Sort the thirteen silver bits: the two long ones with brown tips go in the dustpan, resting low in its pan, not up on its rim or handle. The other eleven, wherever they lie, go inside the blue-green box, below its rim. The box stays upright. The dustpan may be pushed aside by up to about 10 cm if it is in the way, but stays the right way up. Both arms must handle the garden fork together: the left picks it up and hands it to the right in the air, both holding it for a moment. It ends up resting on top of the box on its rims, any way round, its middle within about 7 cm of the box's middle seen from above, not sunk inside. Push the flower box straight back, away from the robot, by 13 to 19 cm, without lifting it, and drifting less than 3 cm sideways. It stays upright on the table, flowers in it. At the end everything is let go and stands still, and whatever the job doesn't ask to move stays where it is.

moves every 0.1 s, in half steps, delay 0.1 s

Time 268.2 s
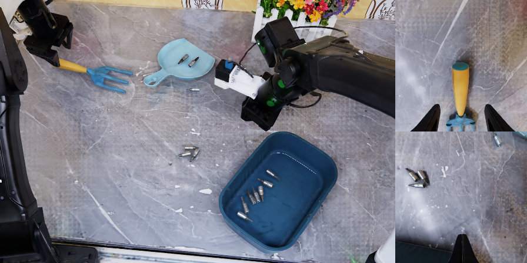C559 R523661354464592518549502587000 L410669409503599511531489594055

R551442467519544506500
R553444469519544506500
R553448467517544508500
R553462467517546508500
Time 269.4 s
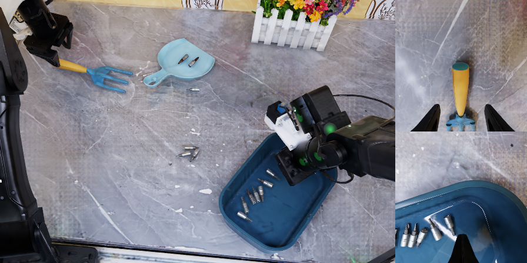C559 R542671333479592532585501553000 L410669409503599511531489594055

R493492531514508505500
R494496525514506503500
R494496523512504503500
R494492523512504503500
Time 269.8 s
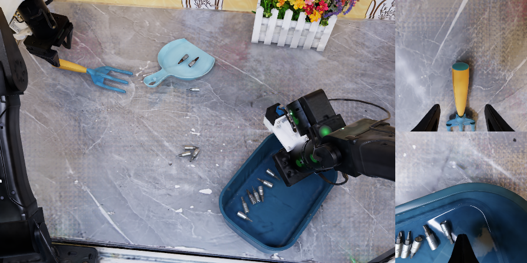C559 R542674334480593532586501551000 L410669409503599511531489594055

R492490525512504503500
R492492523512504503500
R494494521512504503500
R494488521512504503500
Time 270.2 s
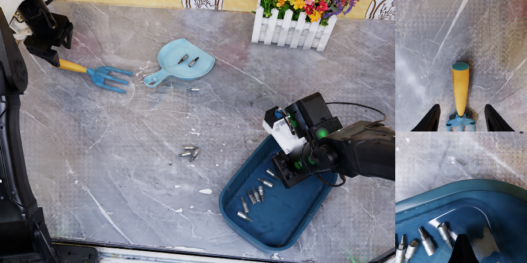C559 R542677333480593530586502551000 L410669409503599511531489594055

R492480523514504503500
R492474525514504505500
R492474525514504505500
R492474525514504505500
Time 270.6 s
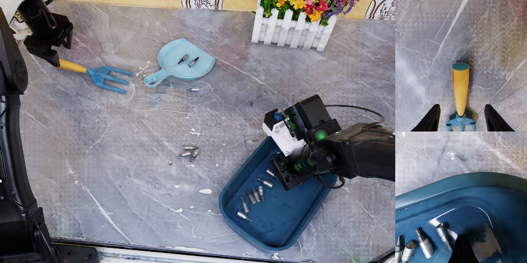C559 R542678333481594530586502551000 L410669409503599511531489594055

R492474525514504505500
R492476523512504503500
R494478519510502503500
R495482514508502503500
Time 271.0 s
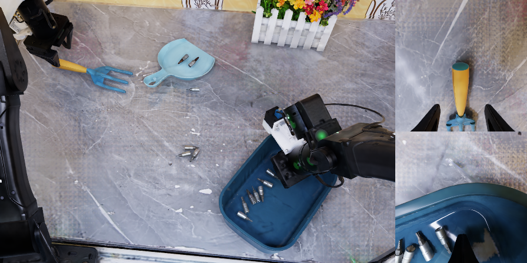C559 R542677335481592533587501550000 L410669409503599511531489594055

R495486511506500501500
R497490508
R498496504
R498496504
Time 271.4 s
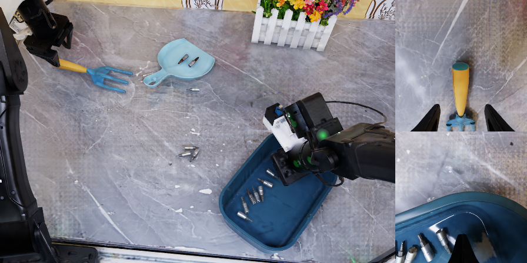C559 R541676336480591536587500549000 L410669409503599511531489594055

R498496502
hold
hold
hold
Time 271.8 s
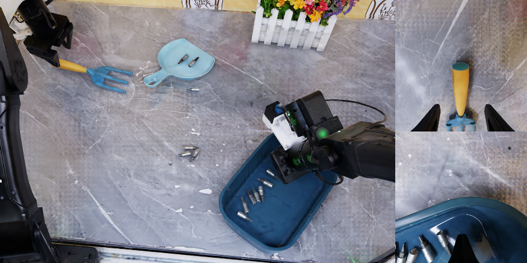C559 R541675336480591536587500549000 L410669409503599511531489594055

hold
hold
hold
hold
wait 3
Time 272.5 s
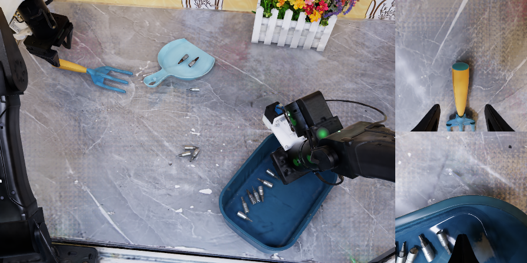C559 R541675336480591536587500549000 L410669409503599511531489594055

R498462504506500503540
R497426508511500505540
R493394511511500505536
R491386511506500503511
R481426516496500498506
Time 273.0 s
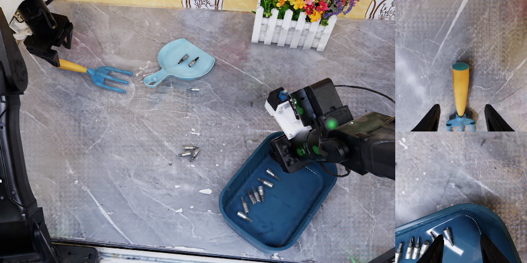C559 R540662339477587543587499549046 L410669409503599511531489594055

R472466523489502495500
R463508534487506493500
R458530542489510495500
R455534552496522496500
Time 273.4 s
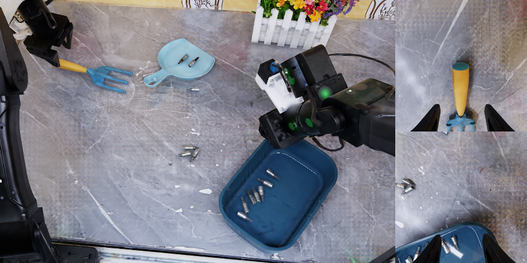C559 R533653345476587542587499550049 L410669409503599511531489594055

R452528563504532500500
R447518573510540503500
R447516579514544505500
R450516583517548506500
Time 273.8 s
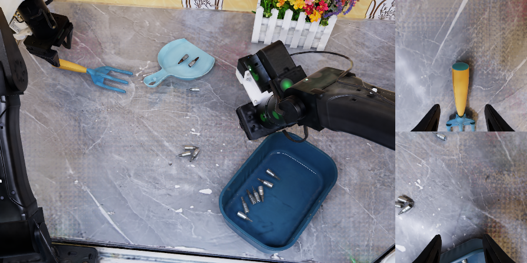C559 R525657352483588543591498541049 L410669409503599511531489594055

R450518583519548506500
R451518581521548508500
R451518581523548510500
R453520581523548512500
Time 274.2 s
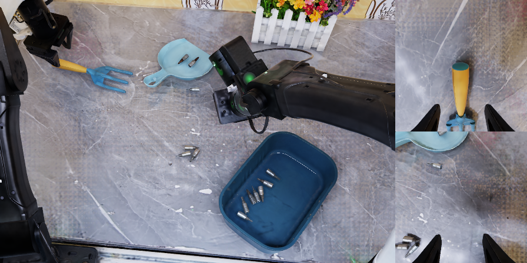C559 R516659362489585551597497525049 L410669409503599511531489594055

R453520581525548512500
R453522579519536510500
R453522579515526507500
R453522577508516503500
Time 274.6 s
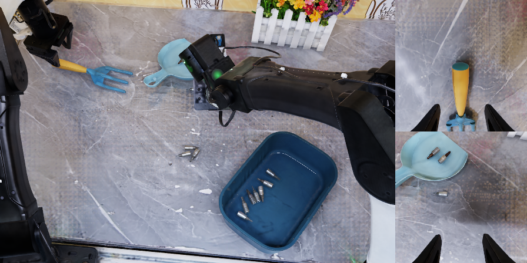C559 R505662374496579561600501505049 L410669409503599511531489594055

R455526575506512499500
R460540564500508496500
R467554555495508492500
R485556534493506493500
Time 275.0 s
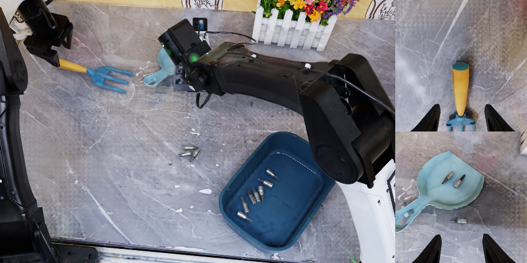C559 R495662387495576565600505502049 L410669409503599511531489594055

R502568518493506491500
R513572507491506489500
R511574509493506491500
R511570511495506490500
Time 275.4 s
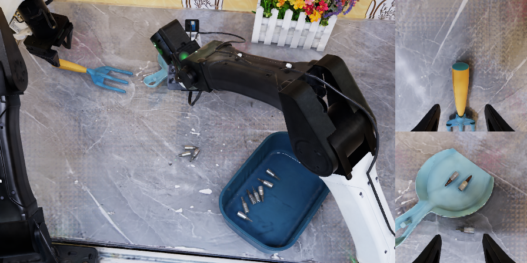C559 R492667390497577563600503501049 L410669409503599511531489594055

R513564509495506492500
R513552511497506494500
R511546511499506494500
R513544513500506496500
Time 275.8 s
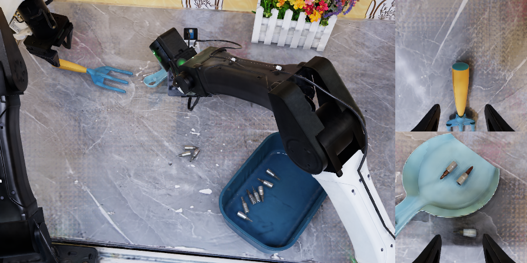C559 R493673390499579561600500501049 L410669409503599511531489594055

R513546513500504496500
R513546513500504496500
R511544511500504496500
R511540509500504496500
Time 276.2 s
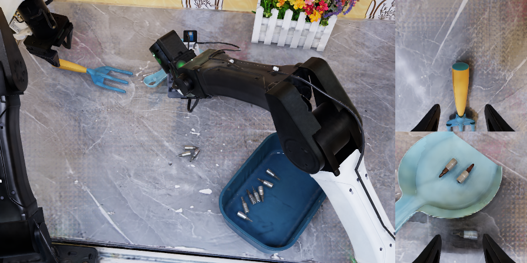C559 R492675390499579561600500501049 L410669409503599511531489594055

R511538509500504496500
R511534509500504496500
R511532509
R511532509500504496500
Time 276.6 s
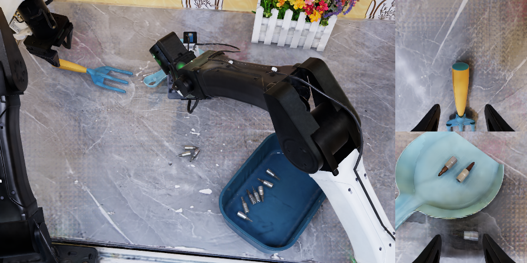C559 R492676390499579561600500501049 L410669409503599511531489594055

R511528507
R509516505
R507502507
R507498505
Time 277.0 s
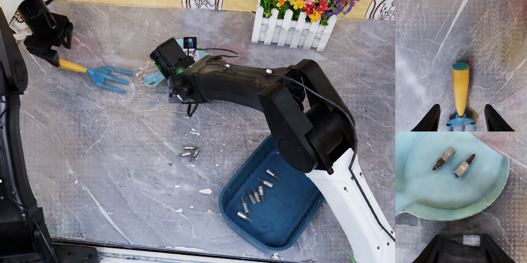C559 R493680390501580560600498501049 L410669409503599511531489594055

R506500503
hold
hold
hold
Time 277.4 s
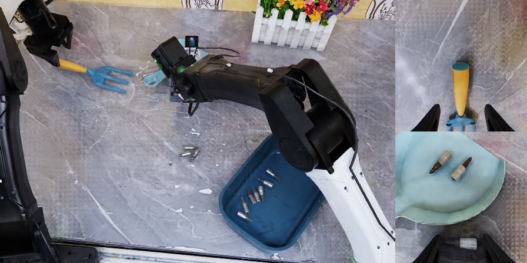C559 R494680391502579561600498500049 L410669409503599511531489594055

hold
R500502498
R500504498
R500504498500500500460
R500504498500500500460
R500506498498500500468
R500506496498500500468
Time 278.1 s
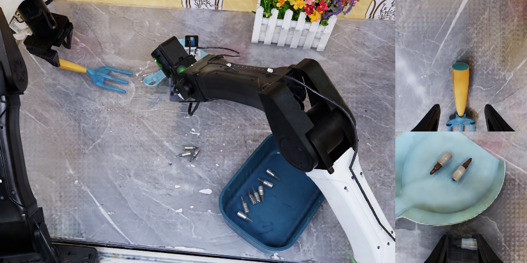C559 R494680391502579561600498500033 L410669409503599511531489594055

R500506496498500500468
R496466496502500504490
R494430497507500507490
R491392495511500509490
R491356493515500513490
R506352477511498513490
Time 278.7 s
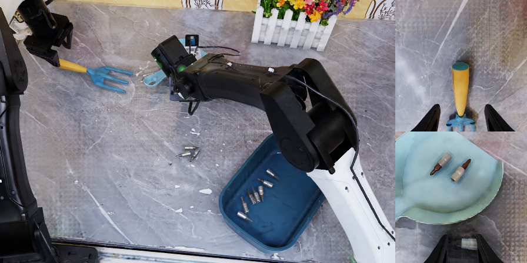C559 R494678391501579561600499499033 L410669409503599511531489594055

R522368458507496509490
R542410438500492504490
R551448427494490501490
R553466425492488499490
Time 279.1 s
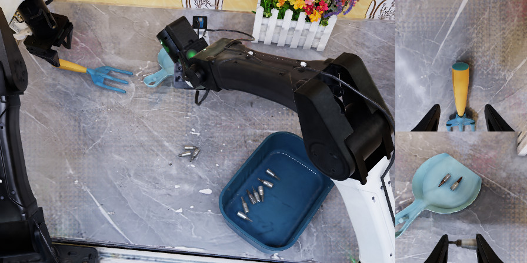C559 R498662386499577564600502500033 L410669409503599511531489594055

R546464429494486503490
R544454436499486506490
R545448440501486508490
R547448441501486508490
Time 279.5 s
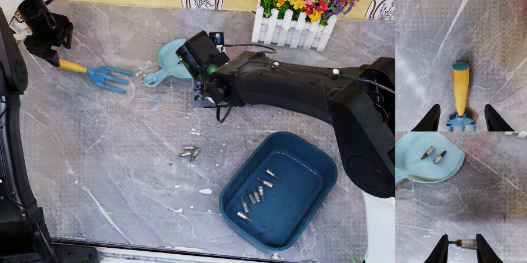C559 R508662373499581559600498504033 L410669409503599511531489594055

R547452441499484508490
R546458437499484506490
R546462435499484506490
R546464433496484504490
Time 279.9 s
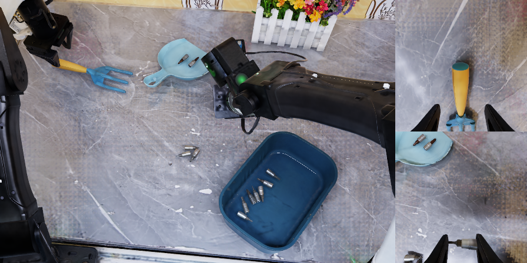C559 R517659364497582557600499508033 L410669409503599511531489594055

R548466433496484504490
R550468433496484504490
R555476427494484503490
R555480425492484503490
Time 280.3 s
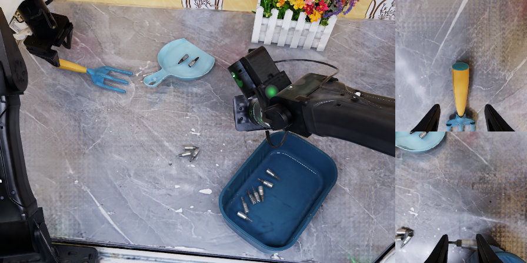C559 R526655354493583556599500512033 L410669409503599511531489594055

R553482425492484503490
R553494425492484501490
R551506423490482501490
R538538438490482501490
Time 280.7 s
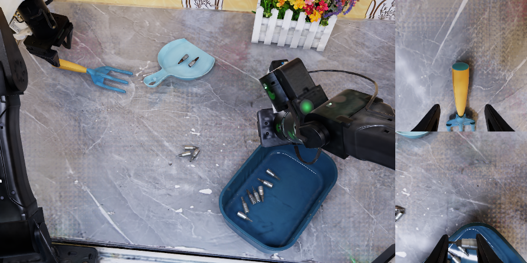C559 R536654345491584553599500516033 L410669409503599511531489594055

R524560456490482501490
R505570471488484501490
R493560487490486501490
R486546499494488503490
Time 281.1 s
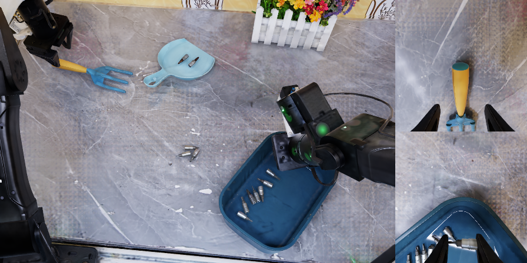C559 R542664337492588546598498521033 L410669409503599511531489594055

R486526501498490504490
R490520499498492504490
R492516497498494504490
R493520495496494504490
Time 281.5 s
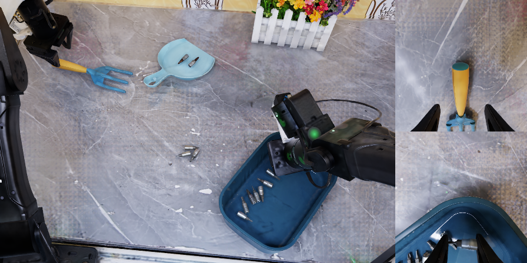C559 R541670337492590544597498523033 L410669409503599511531489594055

R497522490496494502490
R495520492496494502490
R495518492496496504490
R495516492496496504490
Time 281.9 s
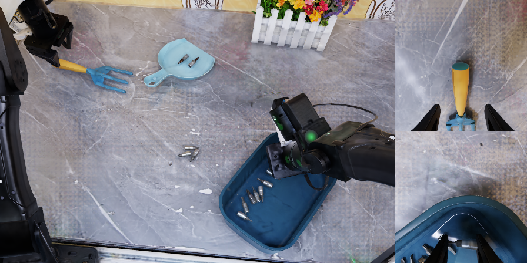C559 R541673337492590542597497523033 L410669409503599511531489594055

R495516492496496504490
R495510492496496504490
R495504492498496504490
R495500492498496504490
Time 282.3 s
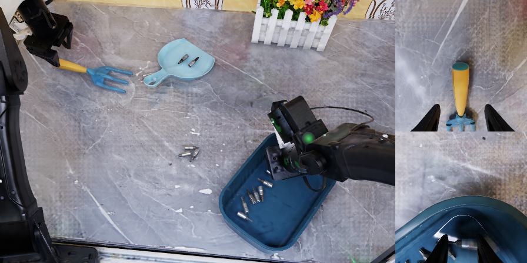C559 R541676337493591541597497523033 L410669409503599511531489594055

R495500492498496504490
R495500492498496504490
R495500492498496504490
R495500492
R498496496
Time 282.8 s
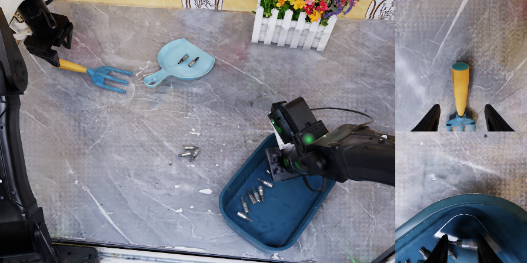C559 R541676336492591540597498524033 L410669409503599511531489594055

R498494498
R498492500
R498494500
hold
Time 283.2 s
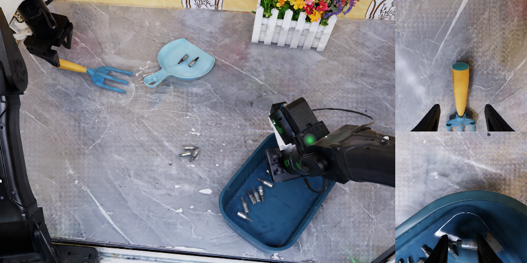C559 R541676336490591540597499525033 L410669409503599511531489594055

hold
hold
R500500500500500500514
R500500500500500500512
R500500500500500500511
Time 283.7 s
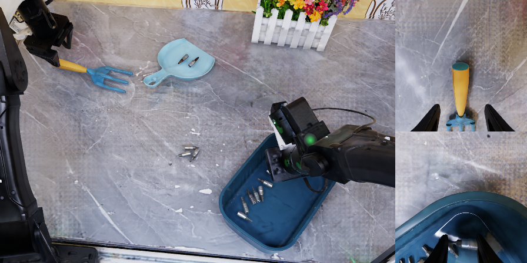C559 R541676336490591540597500525038 L410669409503599511531489594055

hold
hold
hold
R498462502504500502500
R497426506509500505500
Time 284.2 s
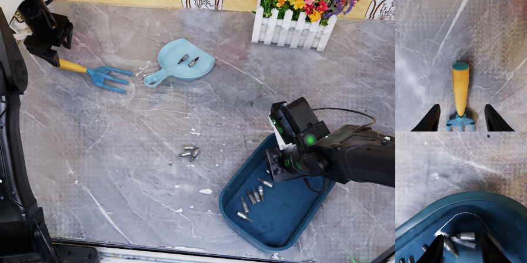C559 R541675336490591540597500525044 L410669409503599511531489594055

R485398509503504506500
R471388513497506506500
R451418511486508503505
R442456499478508500505
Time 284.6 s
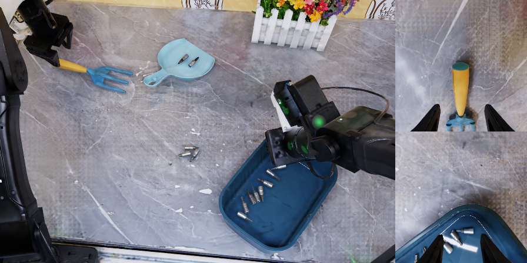C559 R538659340486588545597503524045 L410669409503599511531489594055

R431492496474510496500
R428508499474512496500
R424504505478514498500
R423498511482516498500
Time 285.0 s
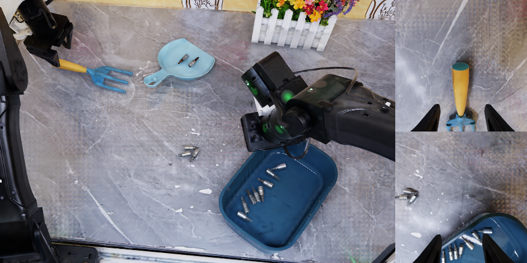C559 R526655341487592537597505522048 L410669409503599511531489594055

R421494515484516498500
R421498515484516498500
R423500513484516496500
R425502511481516494500
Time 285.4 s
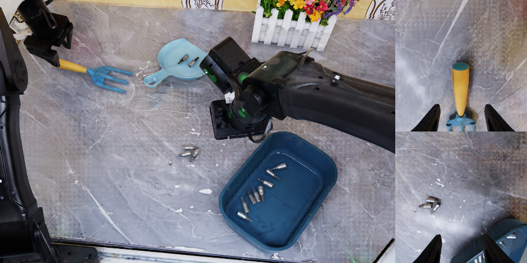C559 R512654345488594531598507518048 L410669409503599511531489594055

R427510511481516492500
R428518509481516492500
R444546501481516490500
R456568498481514490500
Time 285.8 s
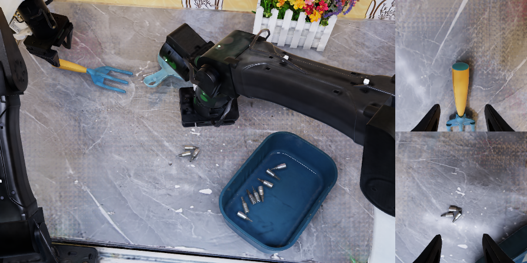C559 R498653349489596527599508512048 L410669409503599511531489594055

R477588492481514488500
R489594493483514490500
R493568493487510493500
R493560495491508495500
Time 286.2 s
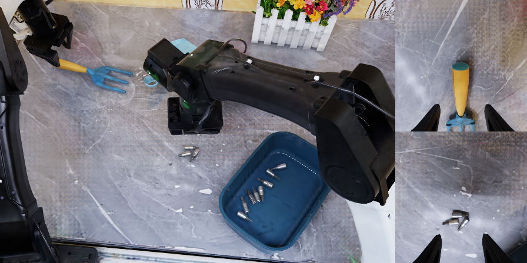C559 R494664349495598520600503506048 L410669409503599511531489594055

R497560494491506495500
R499566492491506491500
R503570490489504489500
R505564487491504491500
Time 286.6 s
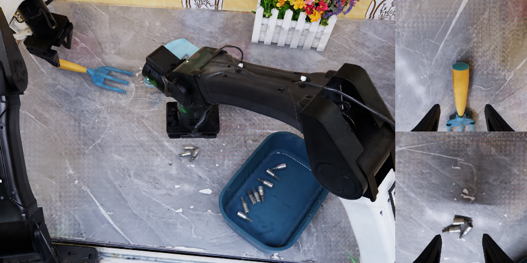C559 R493670350496598518600503504048 L410669409503599511531489594055

R505554487493504493500
R505546487493504493500
R503544490493502493500
R503548490493502493500
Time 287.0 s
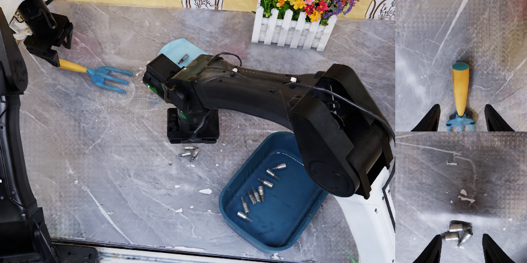C559 R494674349498599517600502503048 L410669409503599511531489594055

R505548487493502493500
R507546487493502493500
R507540487493502493500
R505534487493502493500
